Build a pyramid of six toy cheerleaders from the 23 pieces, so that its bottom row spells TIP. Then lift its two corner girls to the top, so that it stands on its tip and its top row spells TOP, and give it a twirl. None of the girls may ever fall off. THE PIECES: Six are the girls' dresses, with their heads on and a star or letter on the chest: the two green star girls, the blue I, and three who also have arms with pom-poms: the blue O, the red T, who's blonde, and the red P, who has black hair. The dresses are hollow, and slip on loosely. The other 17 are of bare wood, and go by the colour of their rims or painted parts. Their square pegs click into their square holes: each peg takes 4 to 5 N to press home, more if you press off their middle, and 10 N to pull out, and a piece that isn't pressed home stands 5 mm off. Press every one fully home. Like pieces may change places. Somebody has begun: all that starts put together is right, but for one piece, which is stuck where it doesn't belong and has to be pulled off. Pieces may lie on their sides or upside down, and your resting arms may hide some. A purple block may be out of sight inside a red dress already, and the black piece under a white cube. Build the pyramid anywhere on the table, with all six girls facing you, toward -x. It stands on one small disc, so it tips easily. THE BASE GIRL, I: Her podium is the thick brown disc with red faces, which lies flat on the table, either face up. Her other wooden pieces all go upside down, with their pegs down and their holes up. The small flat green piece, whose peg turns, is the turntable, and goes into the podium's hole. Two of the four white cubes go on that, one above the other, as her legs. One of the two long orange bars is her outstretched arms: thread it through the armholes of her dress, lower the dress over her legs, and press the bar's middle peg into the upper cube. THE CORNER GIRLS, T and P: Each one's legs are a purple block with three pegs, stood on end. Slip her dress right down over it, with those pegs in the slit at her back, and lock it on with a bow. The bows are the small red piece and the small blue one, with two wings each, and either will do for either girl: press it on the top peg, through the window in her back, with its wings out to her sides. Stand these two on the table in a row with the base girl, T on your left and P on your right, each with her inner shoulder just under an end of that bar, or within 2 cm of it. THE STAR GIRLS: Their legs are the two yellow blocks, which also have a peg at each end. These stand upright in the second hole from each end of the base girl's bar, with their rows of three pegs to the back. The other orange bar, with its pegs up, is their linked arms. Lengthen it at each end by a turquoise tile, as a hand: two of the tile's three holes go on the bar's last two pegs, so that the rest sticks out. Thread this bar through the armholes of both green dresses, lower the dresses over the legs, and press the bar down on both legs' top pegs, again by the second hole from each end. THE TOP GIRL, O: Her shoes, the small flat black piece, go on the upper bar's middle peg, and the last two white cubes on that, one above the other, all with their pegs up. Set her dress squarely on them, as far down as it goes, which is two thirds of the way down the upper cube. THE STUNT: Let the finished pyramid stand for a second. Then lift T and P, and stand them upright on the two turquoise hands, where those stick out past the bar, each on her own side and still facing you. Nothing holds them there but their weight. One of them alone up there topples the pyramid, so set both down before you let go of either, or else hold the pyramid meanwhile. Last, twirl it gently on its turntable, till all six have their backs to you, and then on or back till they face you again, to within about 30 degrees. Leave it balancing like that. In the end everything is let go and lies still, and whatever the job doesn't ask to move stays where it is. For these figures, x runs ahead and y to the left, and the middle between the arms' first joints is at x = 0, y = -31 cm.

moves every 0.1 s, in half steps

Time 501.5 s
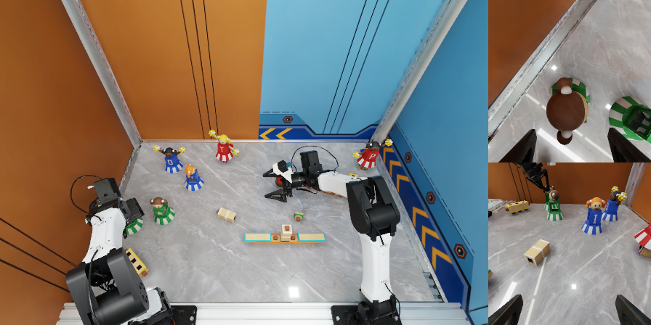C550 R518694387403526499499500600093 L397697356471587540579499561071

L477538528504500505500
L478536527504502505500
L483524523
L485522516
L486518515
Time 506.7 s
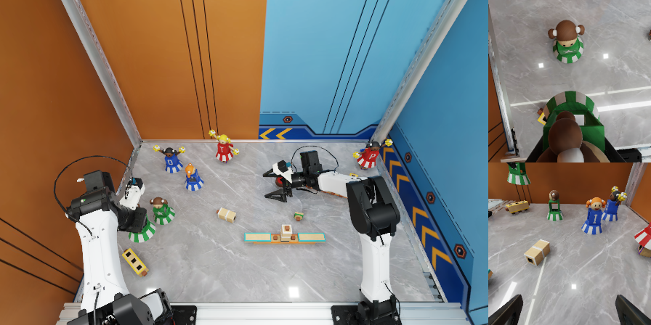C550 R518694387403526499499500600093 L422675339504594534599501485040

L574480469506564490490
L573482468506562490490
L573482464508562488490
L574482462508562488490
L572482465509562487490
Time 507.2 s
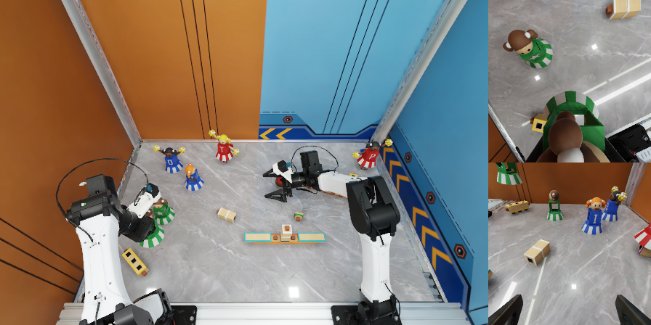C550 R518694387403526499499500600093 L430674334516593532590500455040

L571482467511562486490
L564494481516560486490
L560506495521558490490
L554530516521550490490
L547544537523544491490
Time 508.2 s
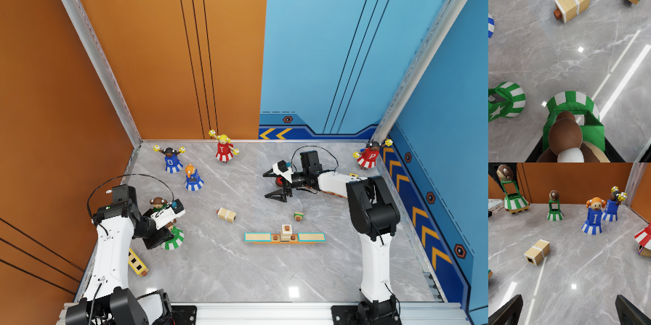C550 R518694387403526499499500600093 L442692338535589528557503418040

L536550525510516488490
L537540516508514488490
L530518512508510488490
L526514507505508489490
L525512502505506489490
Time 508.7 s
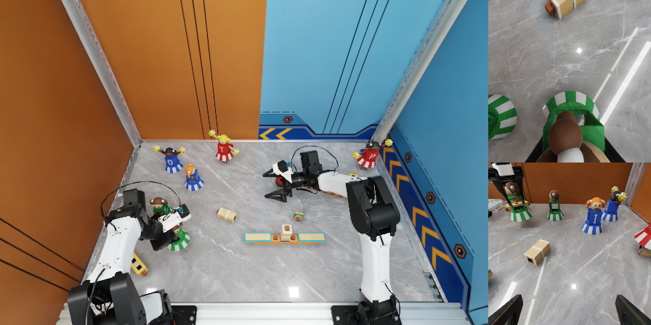C550 R518694387403526499499500600093 L444700341537589527553503415040

L528516494500506488490
L529514492499506487490
L524506496500506488490
L523504493500504488490
L525504490499504487490
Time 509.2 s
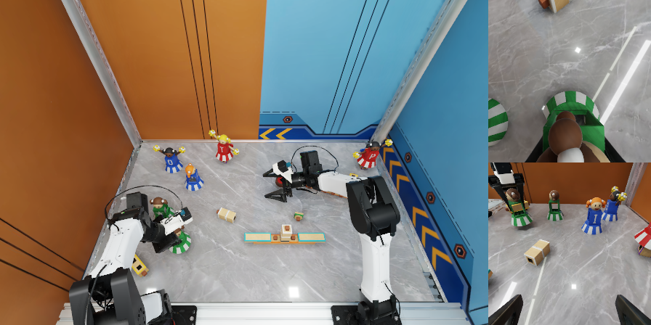C550 R518694387403526499499500600093 L445704340538589525552502415040

L525506487497504486490
L526506486494504487490
L525502487496504488490
L524498489499504487490
L523494493500504488490
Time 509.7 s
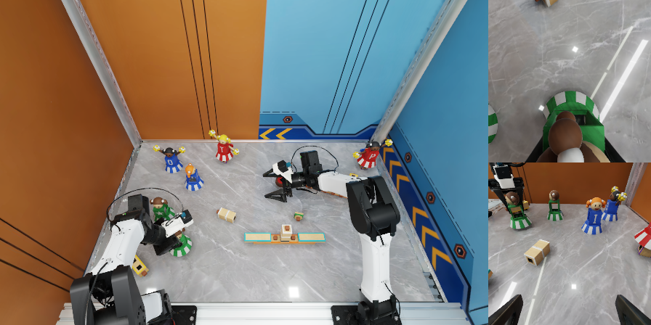C550 R518694387403526499499500600093 L446707338539589523552500415040

L523492493500504488490
L522490495500504488490
L522490495500502488490
L522490495500502488490
L523490493500502488490
L523490493500502488490
L523490493500504488490
L523490493500502488490
L523490493500502488490
L523490493500502488490
L523490493499502487490
L523490493500502488490
L519490493499502490490
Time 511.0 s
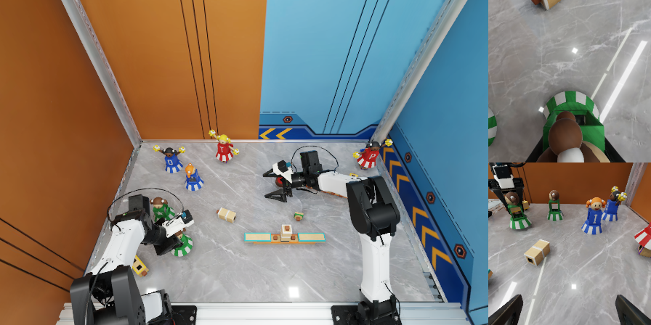C550 R518694387403526499499500600093 L446707338540589523551500414040

L516492494499502490490
L516492494499502490490
L515492495499502490490
L516492494500502493490
L515492495500502493490
L515492495500502493490
L513492494500502493490
L513492494500502493490
L513492494500502493490
L513492494500502493490
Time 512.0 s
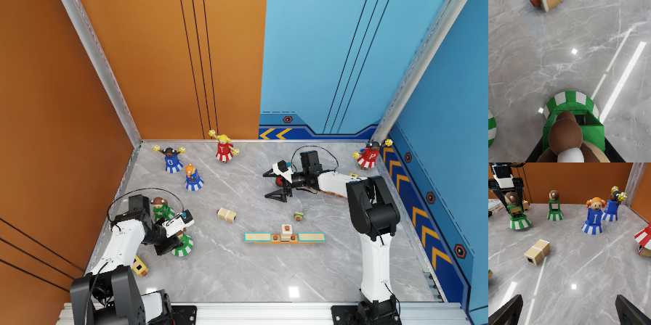C550 R518694387403526499499500600093 L447706339541588524551499414040

L517498496501502491490
L516502501504502490490
L516504501503502492490
L512506500502500494490
L507508500
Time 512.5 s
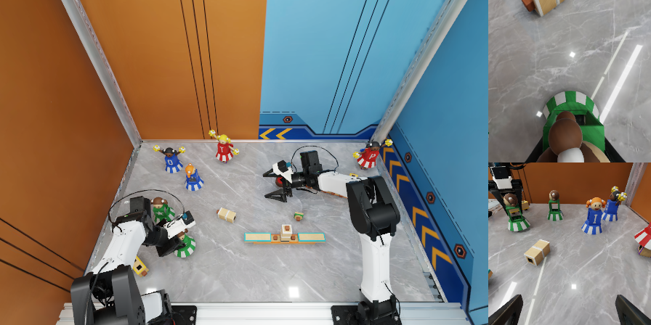C550 R518694387403526499499500600093 L449707338544587523550498414040

L505510496498500496490
L506506499
L504502500
L504502500
hold
L504502500
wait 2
L504502500
L504502500
hold
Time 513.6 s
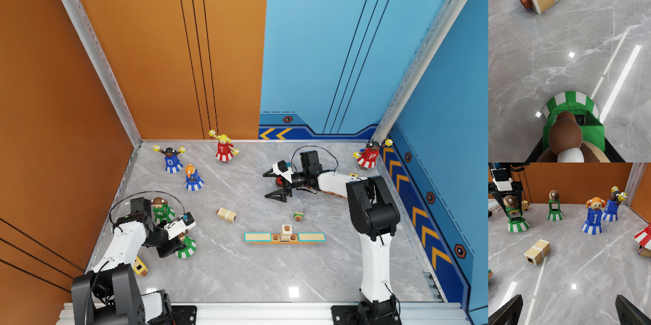C550 R518694387403526499499500600093 L449708337544587523550497414040

hold
hold
hold
hold
hold
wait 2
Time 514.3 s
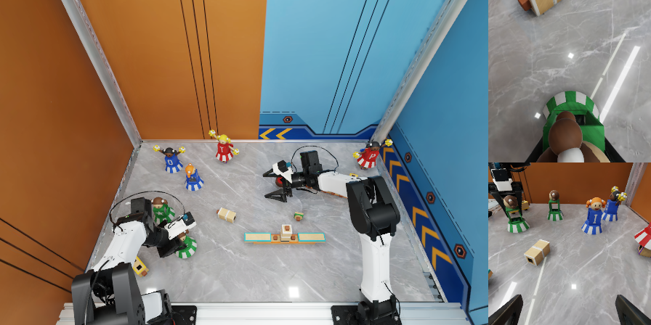C550 R518694387403526499499500600093 L449708337545586522550496413040

R502502501485506493470 L500500500500498500532
R506504502472514484470 L500500500500498500532
R507502504459520479485 L502500494498500499528
R508492510457526475500 L502502485496502500500
R508484510455528474500 L496486476494504498500
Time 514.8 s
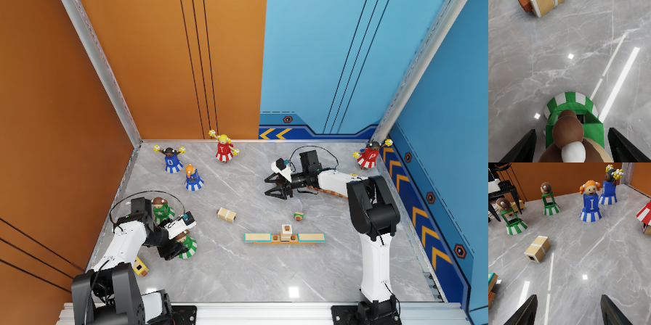C550 R520697388406535501508519598064 L450708337546586522550496414071

R509480508456530472500 L490472467491506499500
R510480506456530472500 L482456469496506500500
R513484506457530470500 L475442479
R518490502457532470500 L474438481503506502500
R520494498456532469500 L478440479502506501500
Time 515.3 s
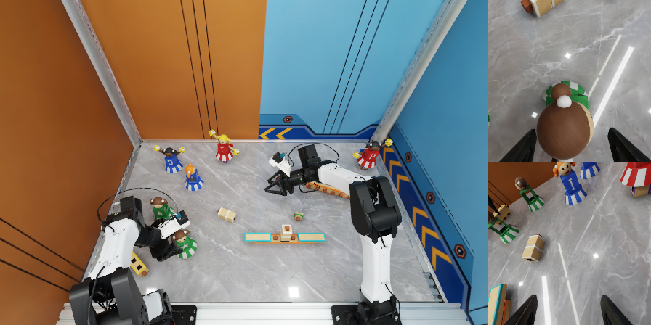C550 R521697390413549504526539588064 L446702334546586520550494414071

R523496493456534469500 L477440476500506500500
R523494493458534469500 L478440474500506500500
R525494490460534470500 L476440478
R527492487461534468500 L476442482502504504500
R530488486464534467500 L482458491502502504500
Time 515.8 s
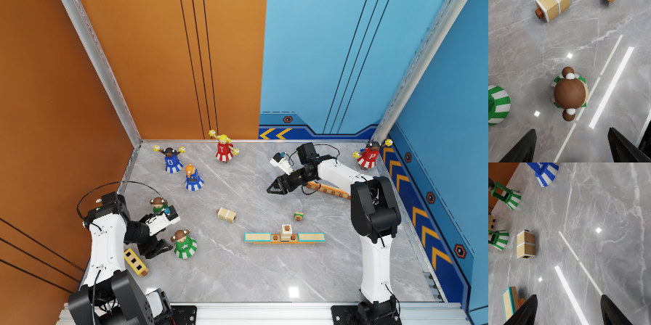C550 R526701388425567503552555565064 L440691333546586522551495414071

R531486484464536467500 L489476495502502504500
R535484482465536466500 L494488494
R537482479466536464500 L494490494
R539480475466536464500 L494490494
R543480470469538463500 L493490496
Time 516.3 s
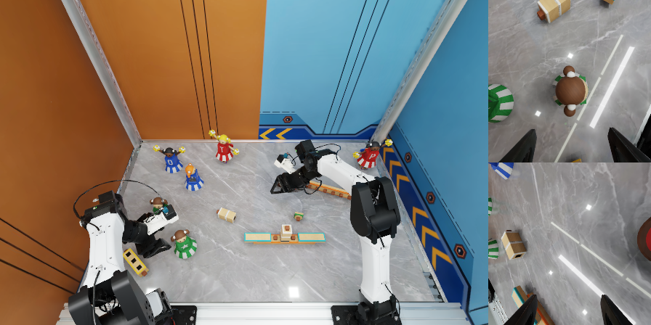C550 R531703386441580500574555539064 L440690333546586522550496414071

R547478468469538463500 L495490497
R548476466470536462500 L497492498
R548470469473536461500 L498496496
R550470466475536461500 L497496498
R554472461476536459500 L497496498
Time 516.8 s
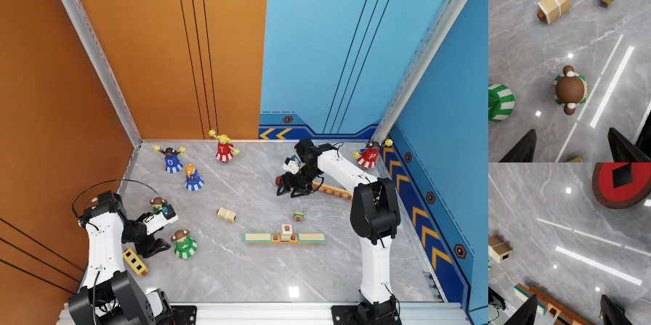C550 R539702381458591494590542511064 L440689333546586522550496413071

R555470459476536459500 L497496498
R557466463479536458500 L497496498
R558466466482536458500 L497496498
R558472466485534457500 L497496498
R559478464486534458500
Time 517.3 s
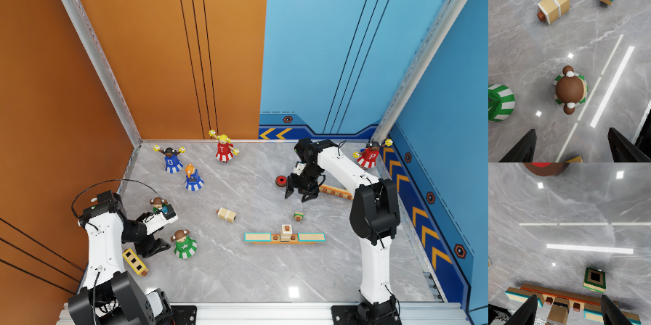C550 R548701376478597488597521488064 L440689333546586523550496413071

R549488472492528464500
R542496479496524469500
R531502482498514477500
R522506481498508485500
R514506483500502488500
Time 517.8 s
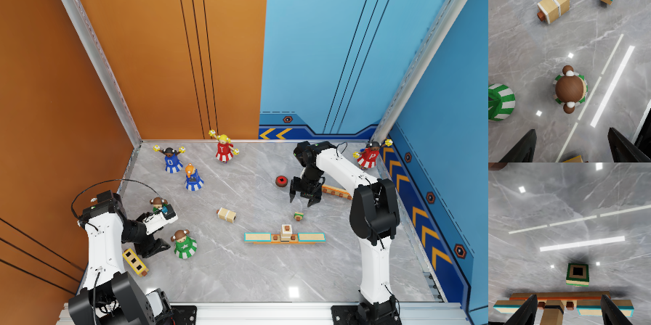C550 R552704373488598484597508476064 L440689333545586523550497413071

R510504488503500492500
R506502490503498495500
R508500491
R507496493
R506490494
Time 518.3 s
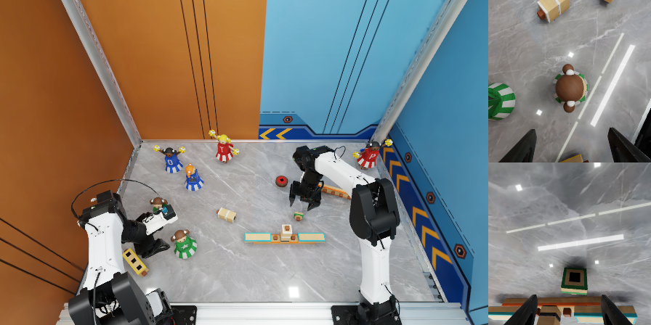C550 R553707371489598483597507476064 L439689333545587522550497413071

R507486497
R507484497
R506484494
R507484493
R507484493
R507484493
R507484493
R507484493
R507484493
R507484493
R507484493
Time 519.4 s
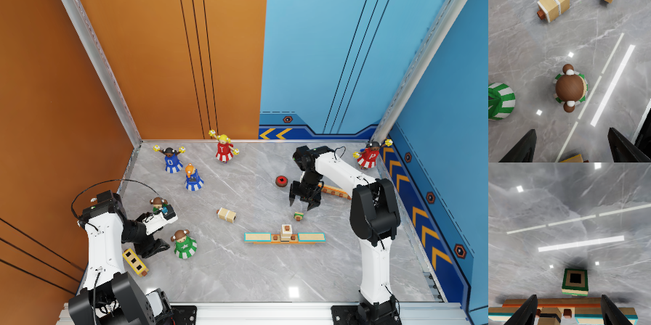C550 R552707372489598485597507477064 L439689333545587522550497413071

R506486494
R506490494
R506498494
R506502494
R504504493
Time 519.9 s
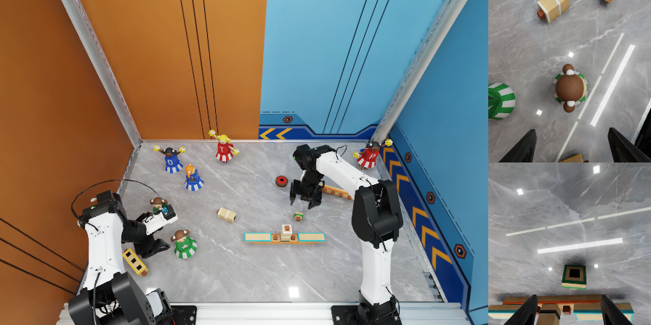C550 R553705372490599487597507477064 L439689333545587522550497413071

R504504493
R503502495
R502502497
R502500497
hold
R502500497
hold
R502500497
hold
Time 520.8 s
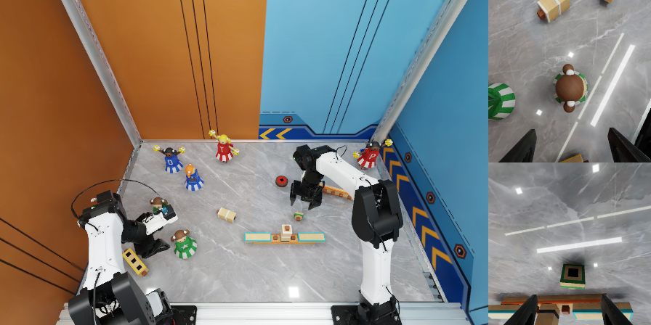C550 R553705371491599486597506477064 L439689333545587522550497413071

hold
hold
hold
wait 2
R502518494485500493500
R502534485471500489500
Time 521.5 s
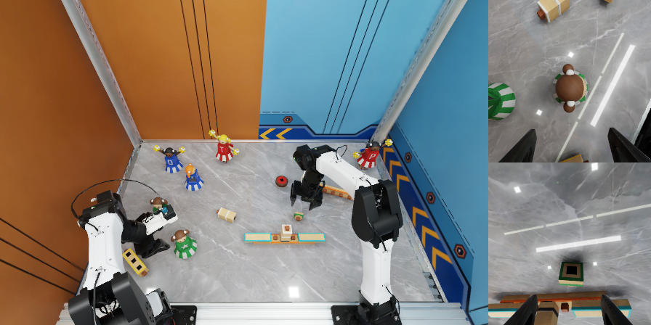C550 R553705371492598484597505477064 L439689333545587522550497413071

R501538487471500489500
R500550488479500492500
R498546492490500496500
R496536500
R497540498
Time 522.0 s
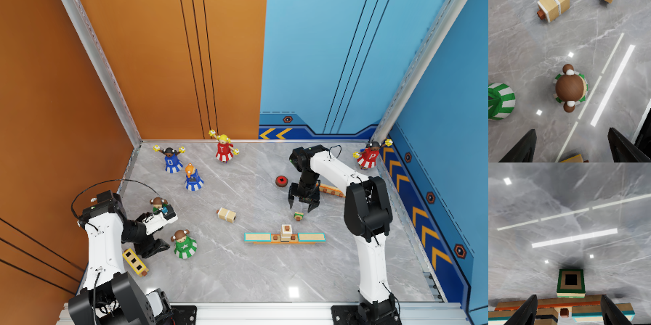C550 R553710370494597477597500477064 L439689333545587522550497413071

R498540496
R497542493
R496538495
R497534493
R499532490496500500500
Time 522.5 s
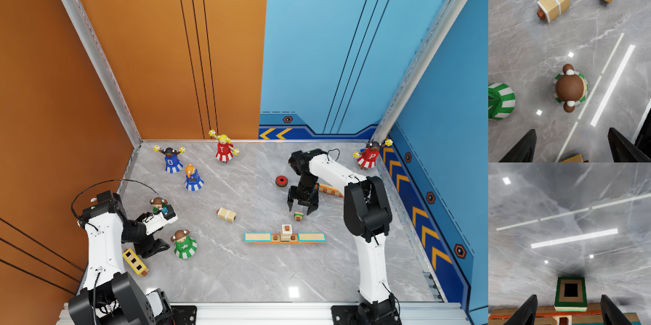C550 R553713369495597476597500477064 L439689333545587522550497413071

R502530489494500498500
R500522493
R498520496
R499520497
R499520497
R499520497
R498520496
R498520496
R499520494
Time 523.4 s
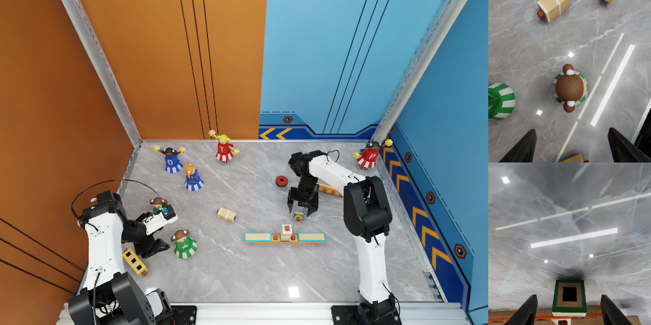C550 R553714369495597476597499477064 L439689333545587522550497413071

R499518494
R500518496
R500518496
R500518496
R500518496
R500518496
R499518494
R500518496
R500514496
R499510497
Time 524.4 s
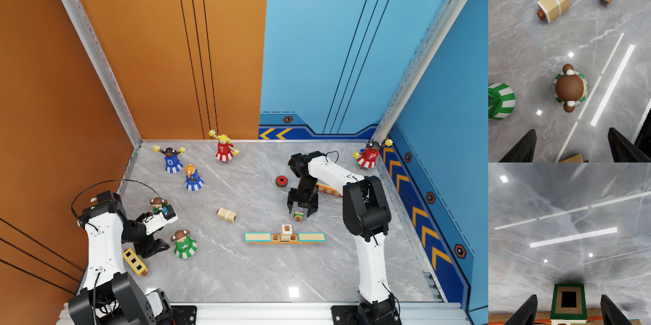C550 R553716368495597475597499477064 L439689333545587522550497413071

R499508497
R499508497
R499508497
R499508497
R499508497
R499508497
R499506497
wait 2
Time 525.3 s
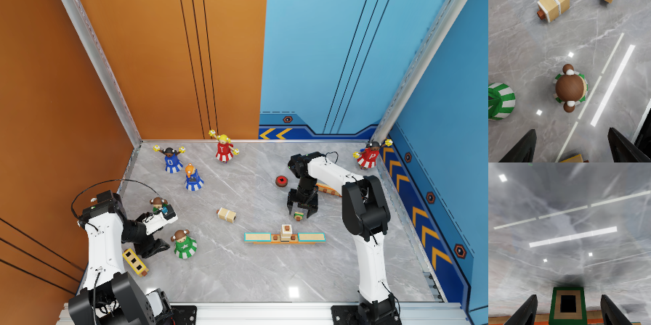C550 R553717368495597474597498477064 L439689333545587522550497413071

hold
R498500499500500500460
R498500499500500500460
R498500499500500500460
R501500498500500500470
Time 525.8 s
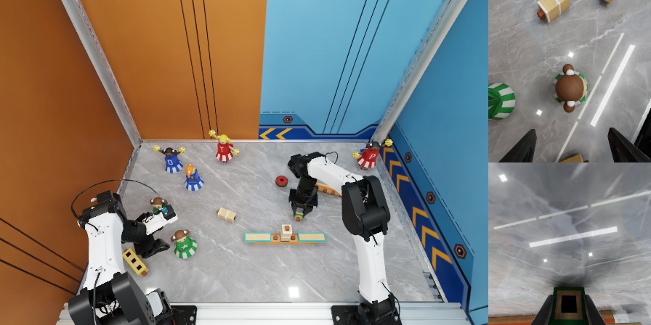C550 R553717368495597474597499477031 L439689333545587522550497413071

R500500500500500500470
R501500498500500500470
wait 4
R503480492497500501490
R504462486494500498490
R497448498500498504490
R489436510506496509490
R474440540522490521490
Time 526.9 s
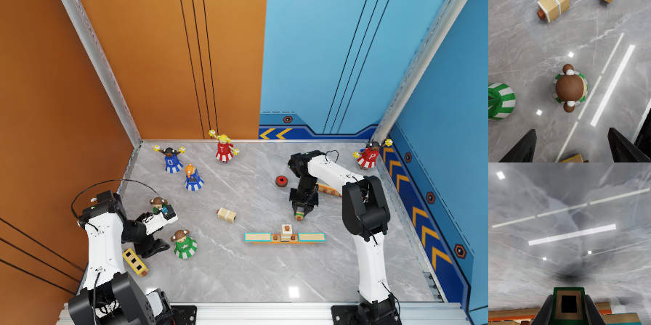C550 R553714368496596473597498477031 L439689333545587522550497413071

R463446557532486532490
R458446570541480540490
R453442581549478546490
R457440582552478545490
R463442581553476543490
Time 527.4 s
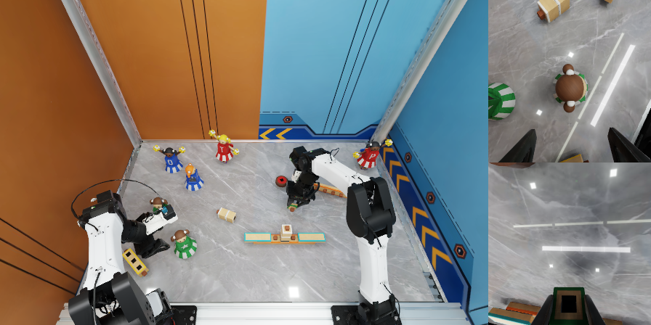C550 R546711376479597489597520489031 L439689333545587522550497413071

R466440580556476543490
R464438579559474542490
R465432577561472541490
R465426577562472540490
R469424575566472537490
